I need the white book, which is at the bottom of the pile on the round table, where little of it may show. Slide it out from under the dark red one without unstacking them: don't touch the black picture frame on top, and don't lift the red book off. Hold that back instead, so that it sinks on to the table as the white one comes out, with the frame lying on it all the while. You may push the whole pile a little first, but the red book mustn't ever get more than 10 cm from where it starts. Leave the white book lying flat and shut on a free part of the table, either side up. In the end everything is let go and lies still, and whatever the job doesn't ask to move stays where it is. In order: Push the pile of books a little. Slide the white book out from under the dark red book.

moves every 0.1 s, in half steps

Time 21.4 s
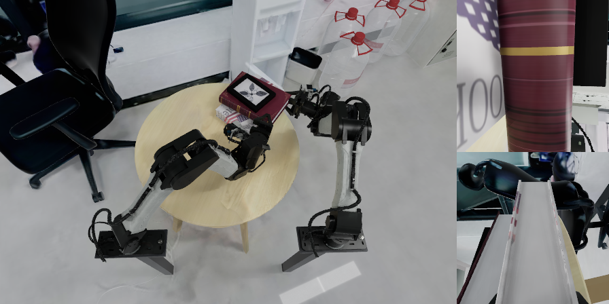C561 R556719436413500550499600497040 L537708396537520591511402517089

L518504520
L513504526
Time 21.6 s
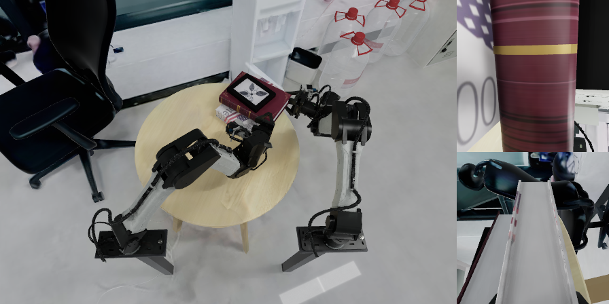C561 R556719436413500550499600497040 L538708398537520591511402517089

L511502525
L512500521
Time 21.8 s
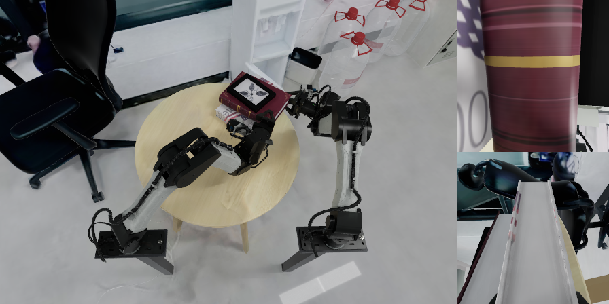C561 R556719436413500550499600497040 L539709400537520591511402517089

L510500515
L511498509
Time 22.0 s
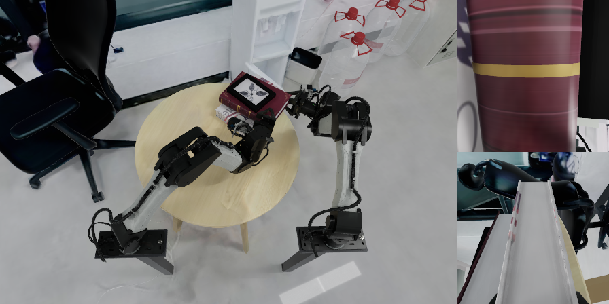C561 R556719436413500550499600497040 L540708402537520591511402517089

L508500505
L504500500
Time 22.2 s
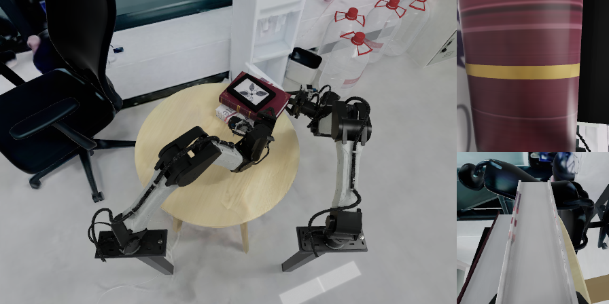C561 R556719436413500550499600497040 L540708402537520591511402517089

hold
hold
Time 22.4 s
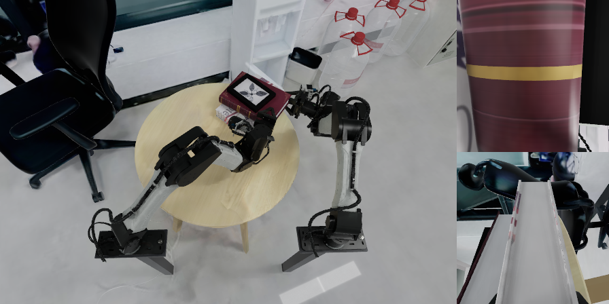C561 R556719436413500550499600497040 L540709402537521591511402518089

hold
hold
L501496492504502496485
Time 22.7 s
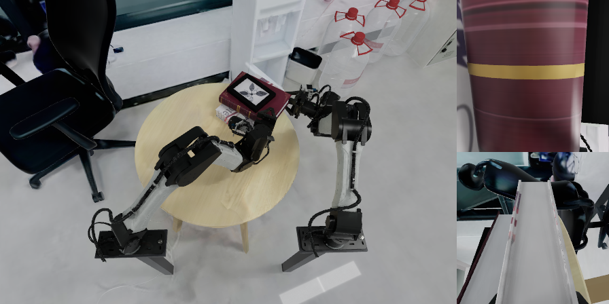C561 R556719436413500550499600497040 L540709402537521590511402518086

L499496488511502495485
L498496486519502494480
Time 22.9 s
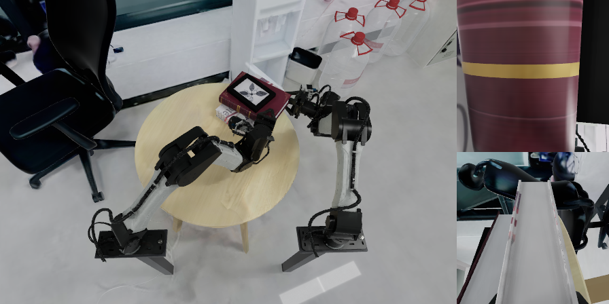C561 R556719436413500550499600497040 L541708402538519591509402516072

L496500483525502495487
L496504483525502495490
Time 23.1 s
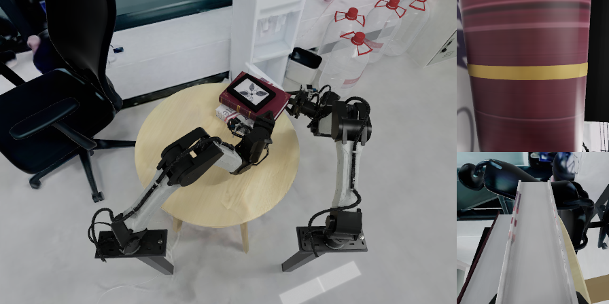C561 R556719436413500550499600497040 L540709402538514591509401512062

L496498485525500493500
L495490487521500492492
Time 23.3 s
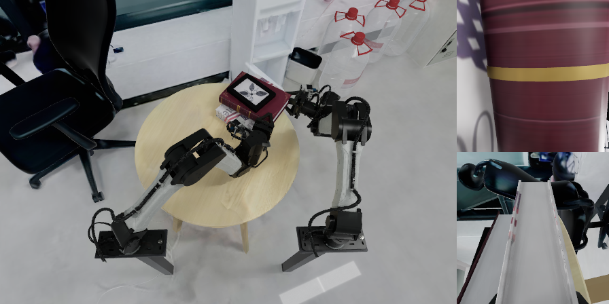C561 R556719436413500550499600497040 L540710402539510592507401508058

L497486488517500494493
L497488488513500495460
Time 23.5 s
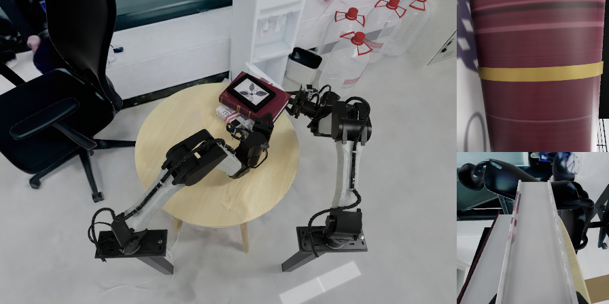C561 R556719436413500550499600497040 L541709402539506592505400504048

L495492487508498497460
L495502487504498500460
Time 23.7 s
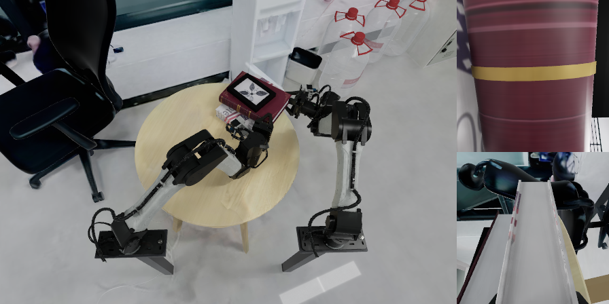C561 R556719436413500550499600497040 L541708402539504592503400503042

L495502487502498502460
R506500503 L494502485502498502460
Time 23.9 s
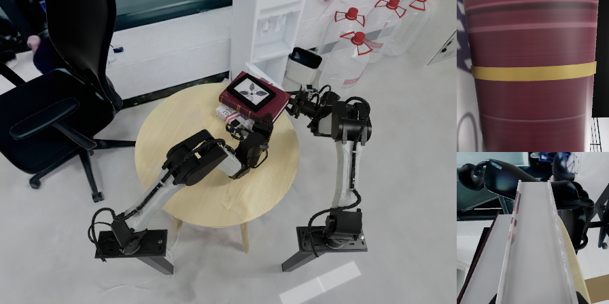C561 R556719436413500550499600497040 L540708402539504592503400503042

R511500505500502500490 L492500481
R525500513500506500490 L491500477
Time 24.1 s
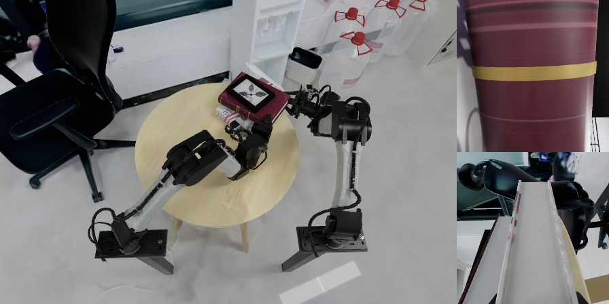C561 R556719436413500550499600497040 L540708401539503592502400502042

R540498521500508500490 L491498475
R557498529500512500490 L491498473
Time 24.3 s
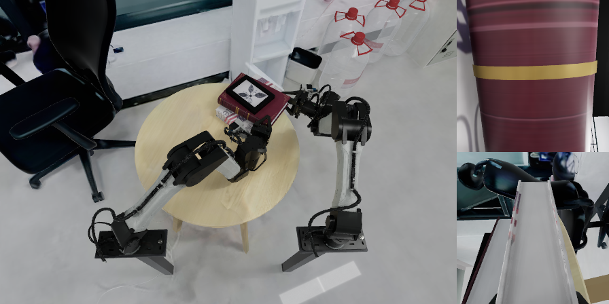C561 R556719436413501550499600497040 L539709400539502592502400501042

R575496535500516502490 L489498471499500506490
R588496540500520502490 L489496471497498508490
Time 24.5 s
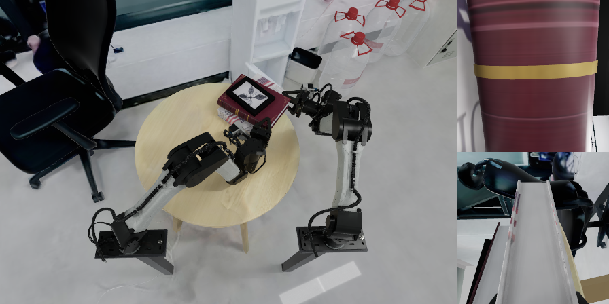C561 R559719437413500549499600498040 L539709397540501592502400501042

R596494543498524502490 L487496474497498508490
R590492542498524502490 L486494480497496506490
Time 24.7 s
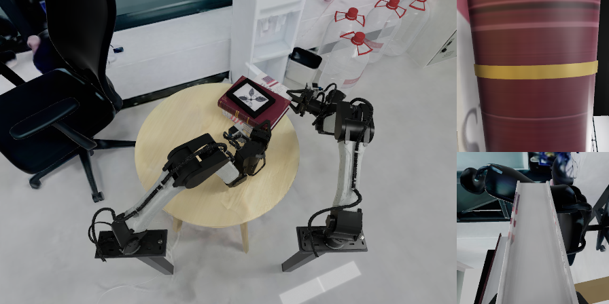C561 R564719439414501551499600498040 L539709395541501591502400500042

R578492539498524502490 L485494486497496506490
R557492533498520502490 L487494492497496506490
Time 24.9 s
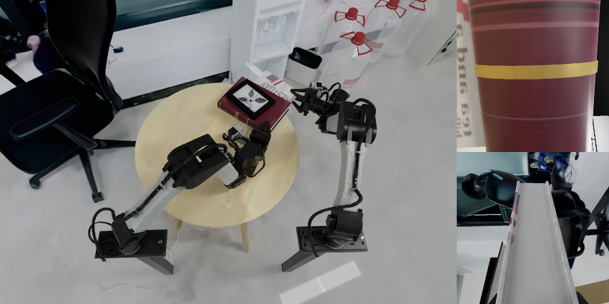C561 R567719440415501553500600498040 L538709394541501591502400500042

R543492527498518502490 L488494497495494508490
R541492525498518502490 L490494499495494508490
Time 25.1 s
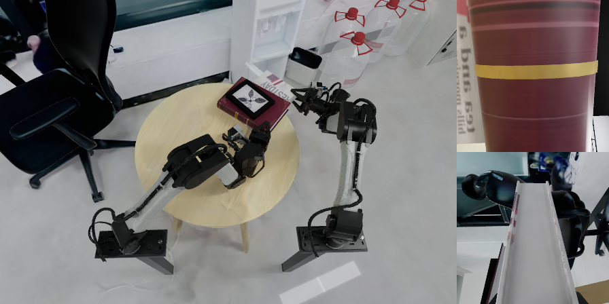C561 R567719440415501553500600498040 L538709394541501591502400500042

R541492525498518502490 L492492499497494508490
R541492525500518502490 L492494499495496508490
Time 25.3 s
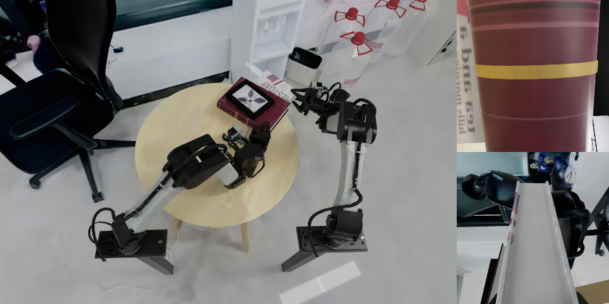C561 R567719440415501553500600498040 L538709394541501591502400500042

R541492525500518502490 L492492499495496508490
R538492522500516502490 L494494499497496506490
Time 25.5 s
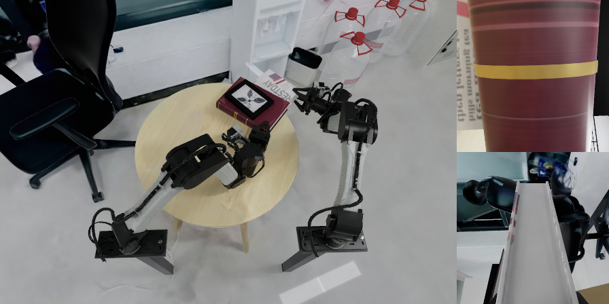C561 R569719441417501555499600497040 L537709394540502592502400501042

R524492517500510502490 L498498500497498506490
R503492506
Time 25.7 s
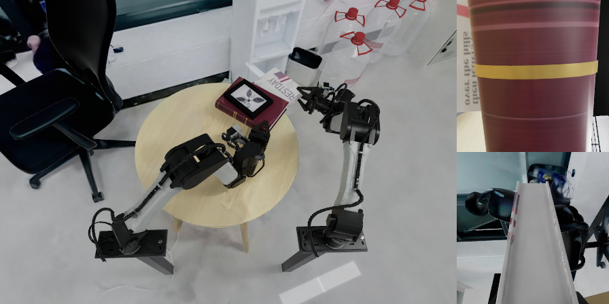C561 R574720443420501560499600496040 L537708394539503592503400502042

R488492501
R486490498
